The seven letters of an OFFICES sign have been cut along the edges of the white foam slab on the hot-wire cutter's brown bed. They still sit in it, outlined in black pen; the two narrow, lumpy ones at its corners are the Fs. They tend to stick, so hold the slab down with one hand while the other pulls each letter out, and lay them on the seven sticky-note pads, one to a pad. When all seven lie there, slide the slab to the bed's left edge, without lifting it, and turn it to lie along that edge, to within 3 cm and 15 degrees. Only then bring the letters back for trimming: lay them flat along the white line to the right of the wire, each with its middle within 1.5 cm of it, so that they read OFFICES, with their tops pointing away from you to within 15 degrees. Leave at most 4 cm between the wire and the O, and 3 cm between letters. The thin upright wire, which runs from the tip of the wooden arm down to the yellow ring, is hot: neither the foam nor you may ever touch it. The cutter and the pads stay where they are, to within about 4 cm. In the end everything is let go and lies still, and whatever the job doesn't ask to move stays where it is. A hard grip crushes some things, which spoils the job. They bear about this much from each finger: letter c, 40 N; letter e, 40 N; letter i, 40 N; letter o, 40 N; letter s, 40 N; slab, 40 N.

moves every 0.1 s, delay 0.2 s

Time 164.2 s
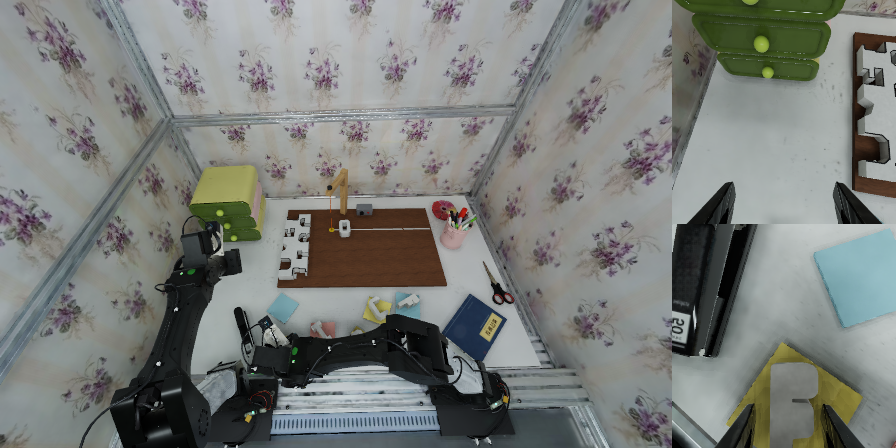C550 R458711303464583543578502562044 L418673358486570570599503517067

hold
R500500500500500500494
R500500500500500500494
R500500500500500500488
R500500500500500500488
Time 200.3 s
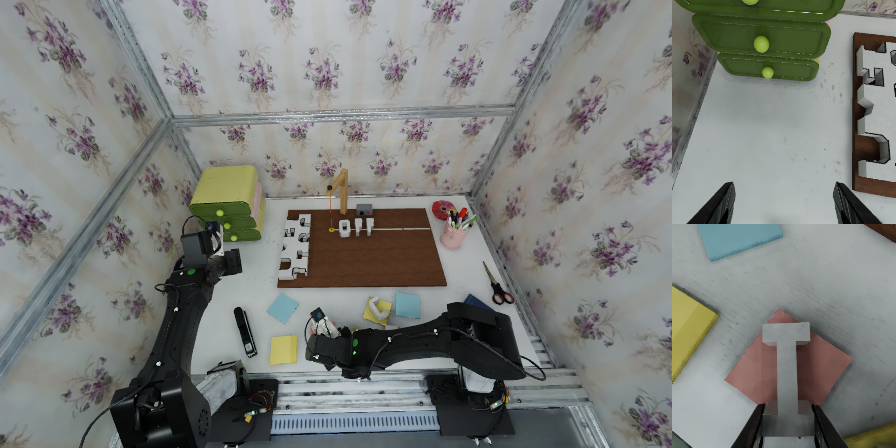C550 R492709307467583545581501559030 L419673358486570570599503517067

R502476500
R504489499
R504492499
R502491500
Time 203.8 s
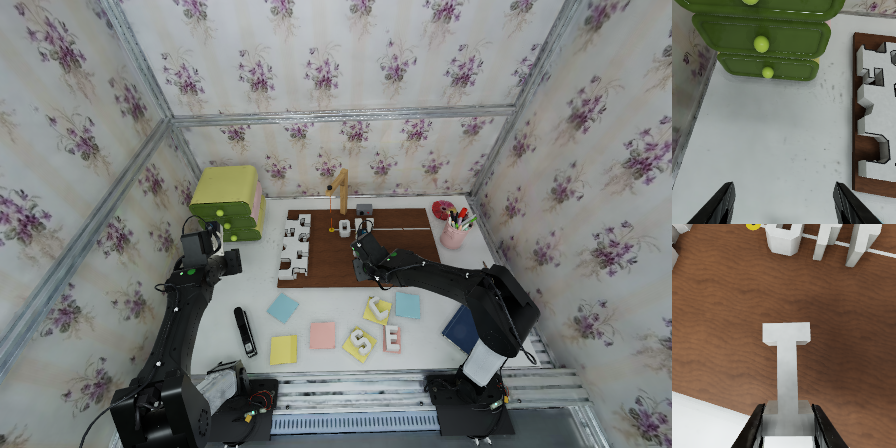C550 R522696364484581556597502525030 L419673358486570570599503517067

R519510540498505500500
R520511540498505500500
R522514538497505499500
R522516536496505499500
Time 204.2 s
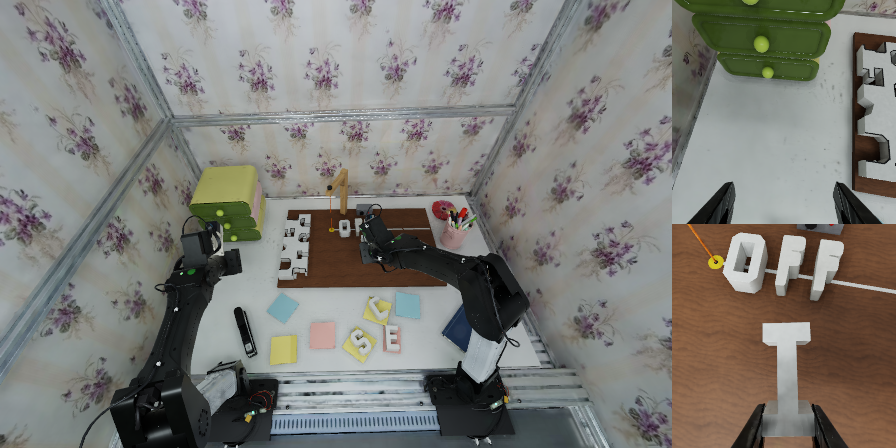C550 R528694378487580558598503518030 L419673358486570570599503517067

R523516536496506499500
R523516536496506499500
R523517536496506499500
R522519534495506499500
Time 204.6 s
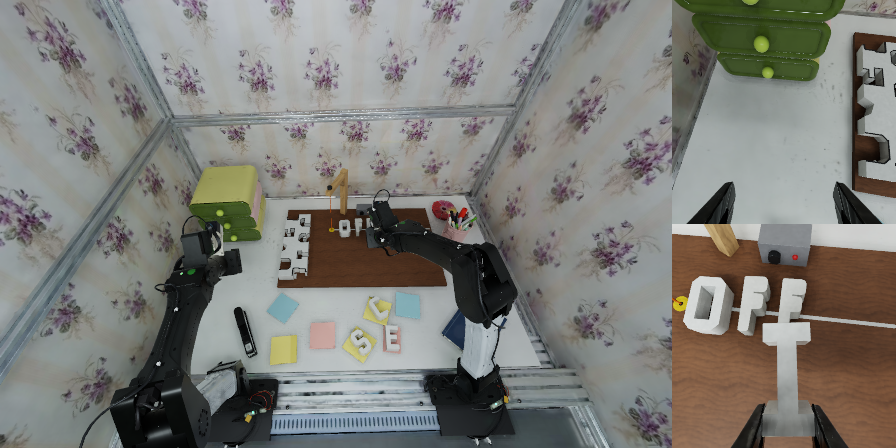C550 R535694392492580560599503510030 L419673358486570570599503517067

R520526528495505499500
R516531522495504499500
R513534516495503499500
R509531511495502500500
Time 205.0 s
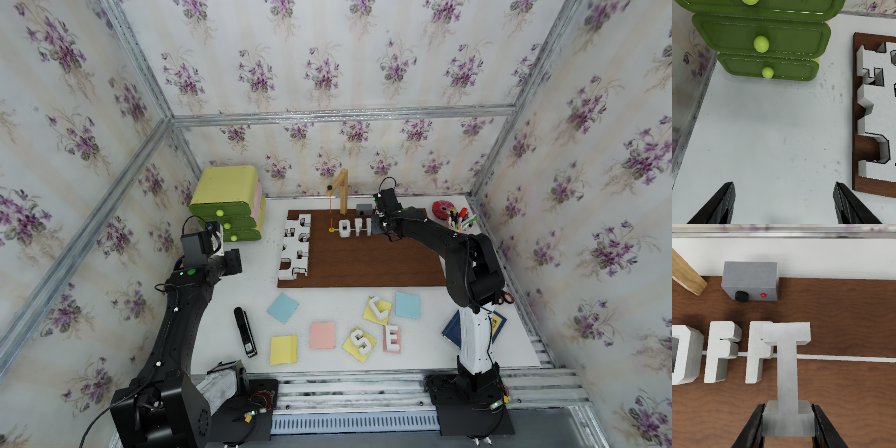C550 R541694404496580560600503502029 L419673358486570570599503517067

R506529507496501500500
R503527504497501500500
R501527503
R501528503
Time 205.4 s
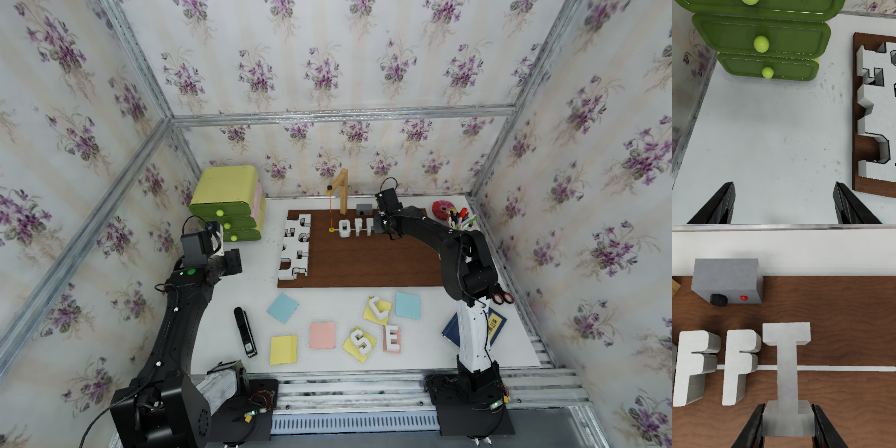C550 R543699407498581559600502500029 L419673358486570570599503517067

R501529502
R501530501
R502533499497500500500
R502533498496500500500
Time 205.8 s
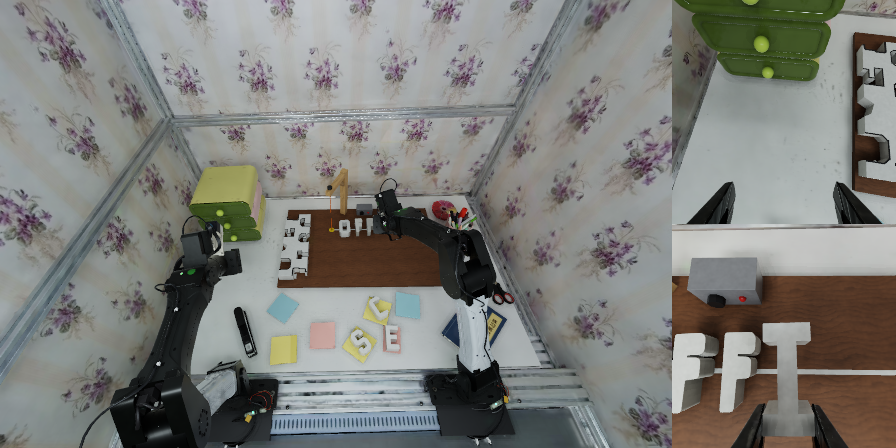C550 R543700408498581559600502500029 L419673358486570570599503517067

R502531498496500500500
R502527498496500500500
R502525498497500500500
R502524498497500500500
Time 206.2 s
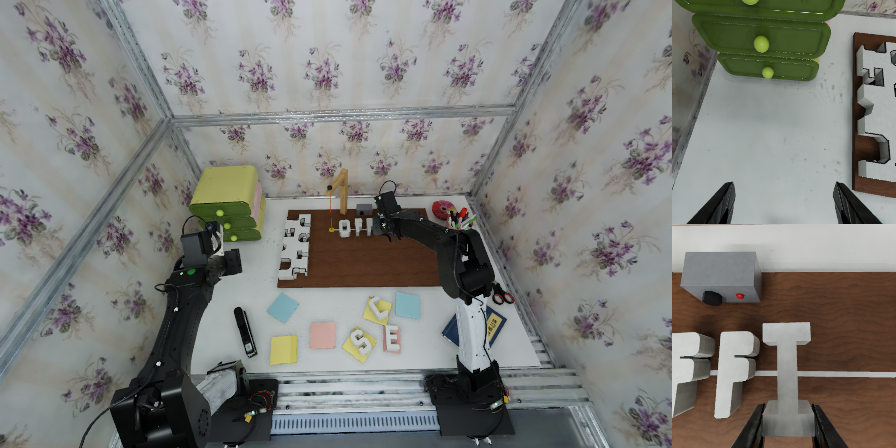C550 R543703409498581559600502500029 L419673358486570570599503517067

R502525497497500500500
R503522497496500500500
R502514498
R501504500
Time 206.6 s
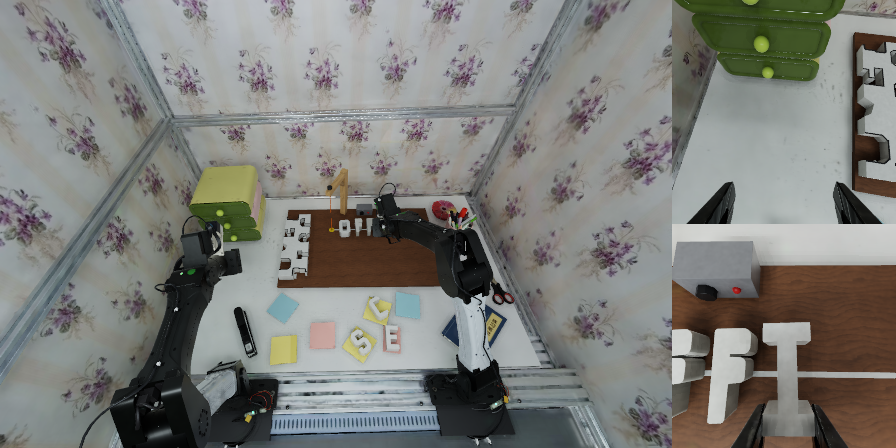C550 R543706408498581558600502500029 L419673358486570570599503517067

R500498501
R500497501
R500497500
R500498500
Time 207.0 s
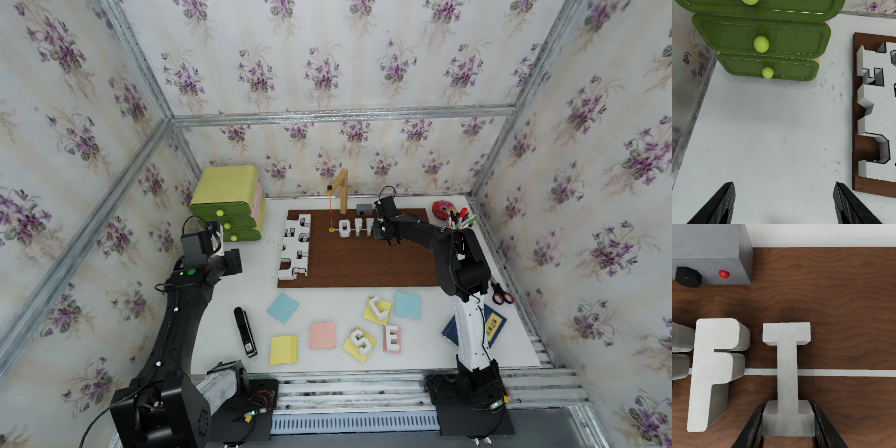C550 R544709408498583556600502500029 L419673358486570570599503517067

R500498500
R500498500
R500498500
R500498500
R500498500
R500498500
R500498500500500500514
R500498500500500500510
R500498500500500500506
hold
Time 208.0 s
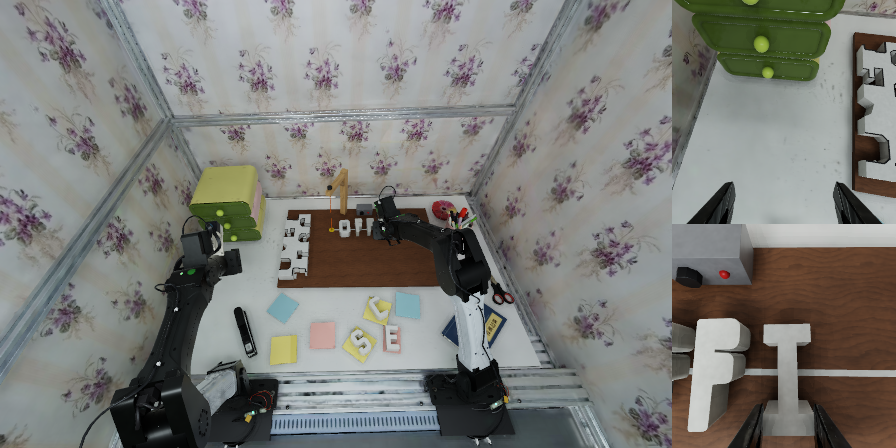C550 R544709408498583556600502500036 L419673358486570570599503517067

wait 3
R500486500
R500473500
R500460496
R499449491
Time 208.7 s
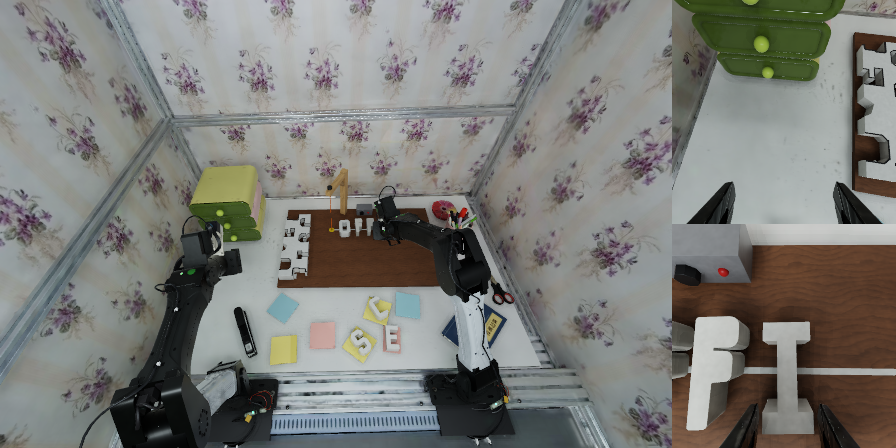C550 R544709408499583555600502500040 L419673358486570570599503517067

R499448479
R498453470
R496473461501498500500
R494494452499495499500
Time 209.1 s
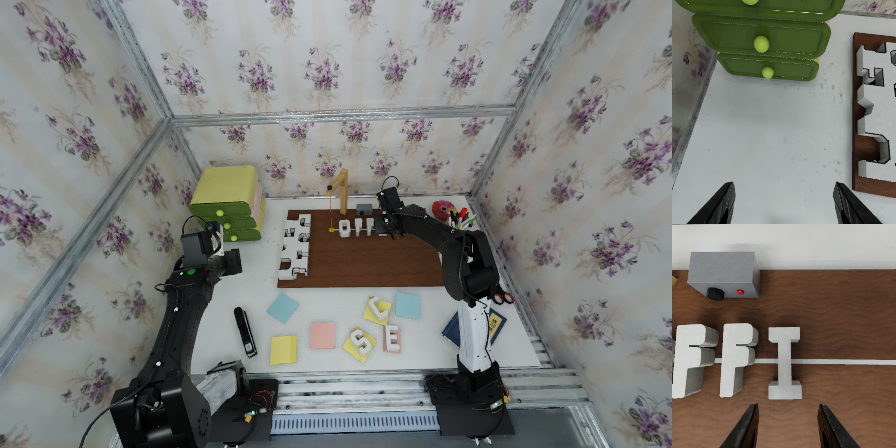C550 R544696405498582557600503500040 L419673358486570570599503517067

R493507464498495498500
R491507468500494499500
R489502469502493500500
R489499464502492500500
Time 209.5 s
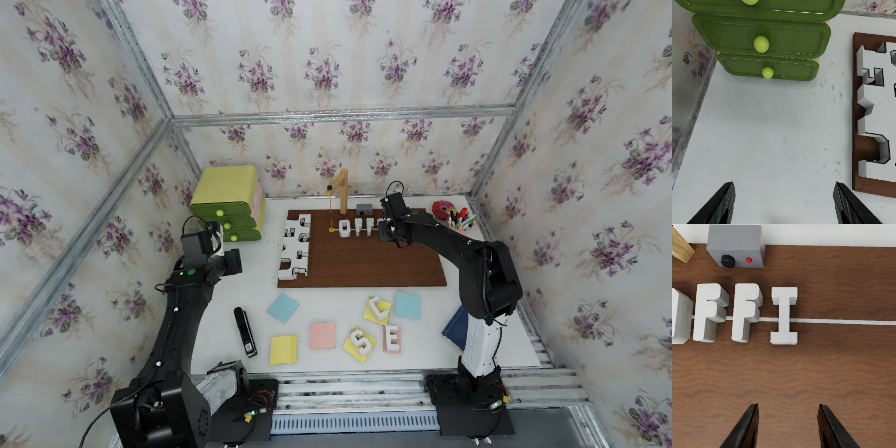C550 R545692392497583555600502503040 L419673358486570570599503517067

R486496463504491501500
R485496464504490502500
R486501460503489501500
R486501459503489501500
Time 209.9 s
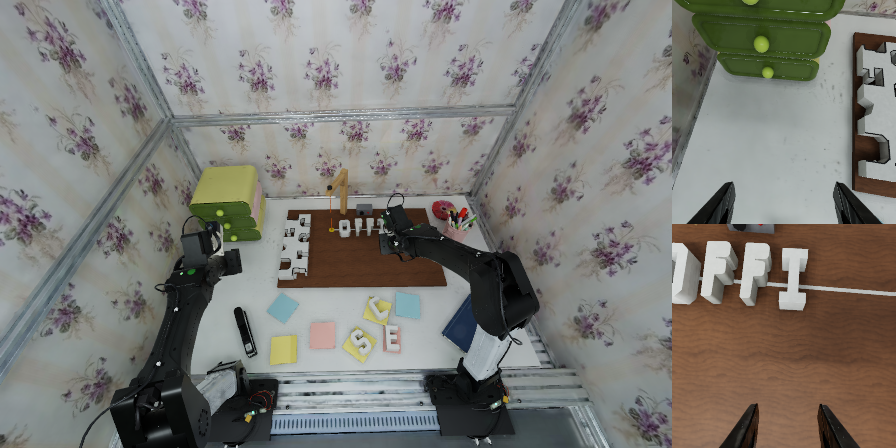C550 R544694380494584554600501509040 L419673358486570570599503517067

R486502459503489501500
R486502459503489501500
R486502459503489501500
R487503458502490501500
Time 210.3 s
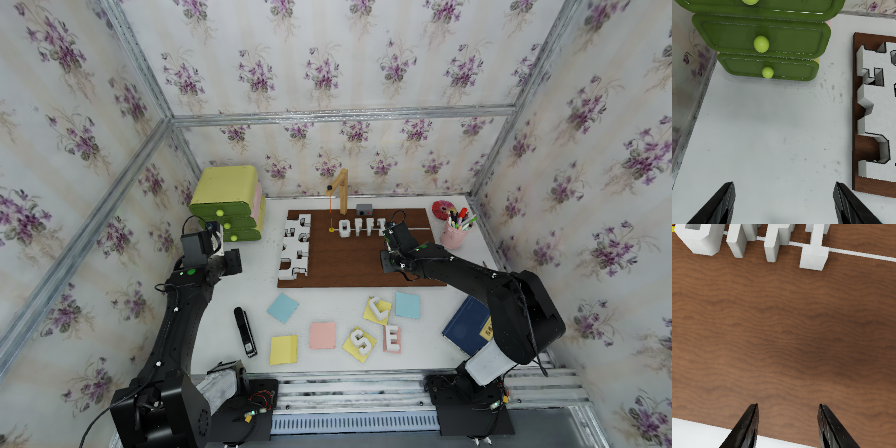C550 R543695366489583554598502518040 L419673358486570570599503517067

R488504458502490501500
R489505458501490501500
R490506457501491501500
R490506459501492501500
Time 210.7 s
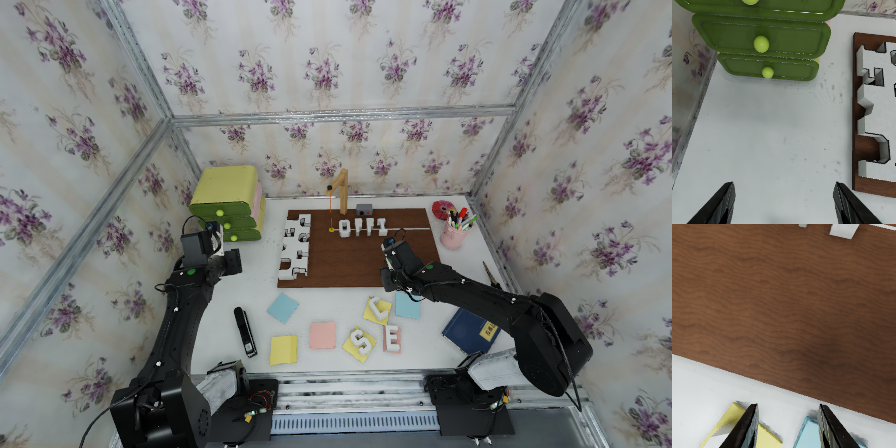C550 R540696352482583553596502529040 L419673358486570570599503517067

R492506461501493500500
R495507466500495500500
R499508471500496499500
R501508477
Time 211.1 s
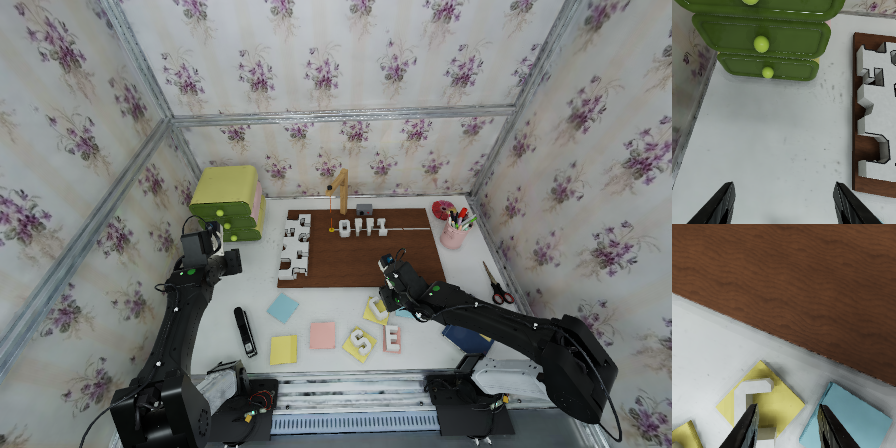C550 R537696338475582552592503539040 L419673358486570570599503517067

R502509481499499498500
R502509484499499498500
R502509486
R503508487500499498500
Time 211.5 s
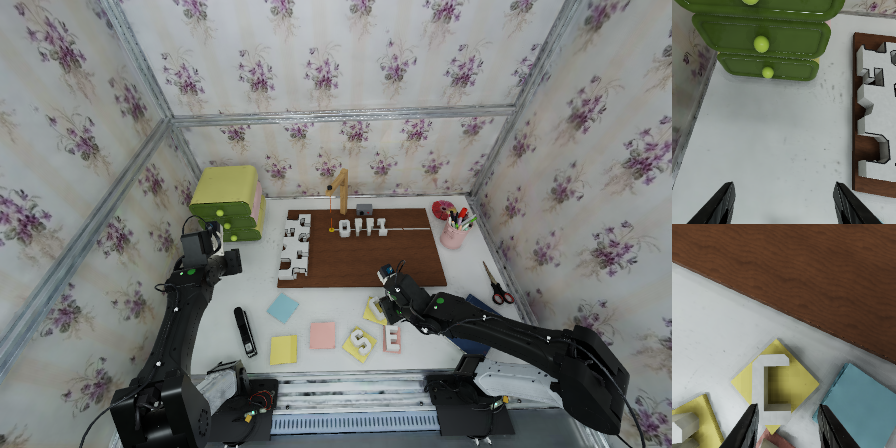C550 R537697332472581551590504543040 L419673358486570570599503517067

R502508488
R503508489500499498500
R502508489
R503507491
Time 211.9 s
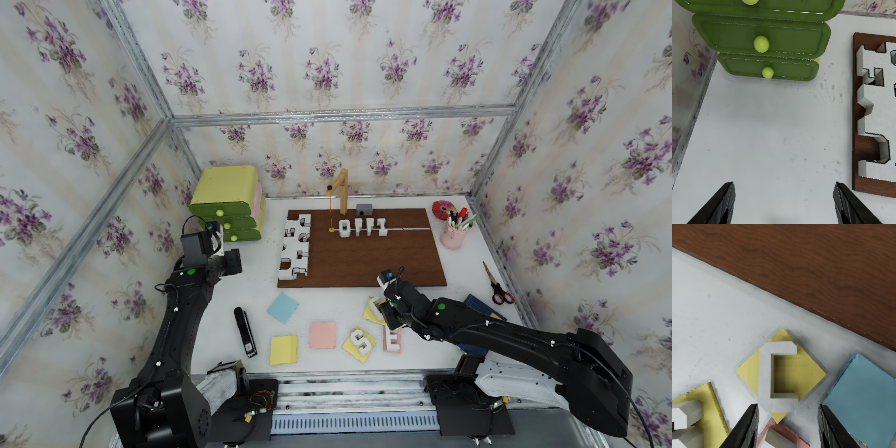C550 R536698328471582550589504545040 L419673358486570570599503517067

R503506493
R504505496
R504505497
R504505497
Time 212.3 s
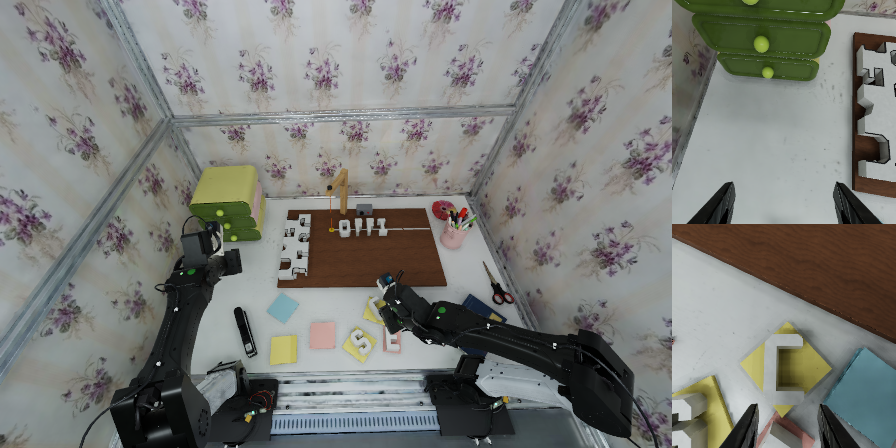C550 R536699326471582550589504546040 L419673358486570570599503517067

R504505497
R503504497
R502502498
hold
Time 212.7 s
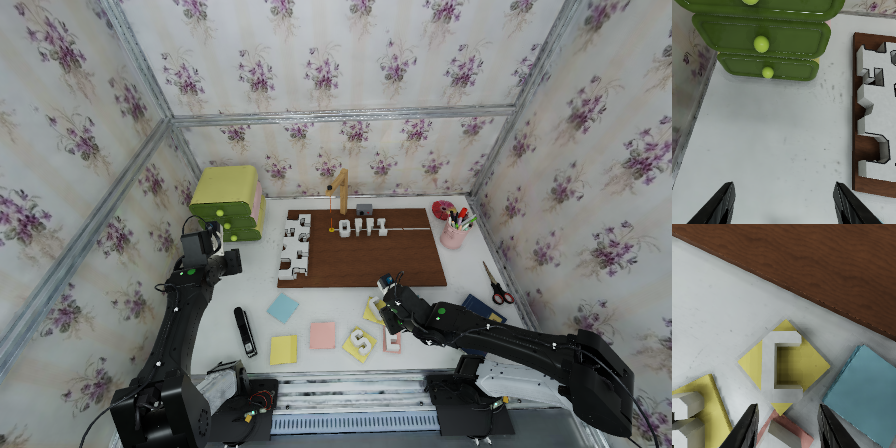C550 R537700326472582550589503545040 L419673358486570570599503517067

hold
hold
hold
hold
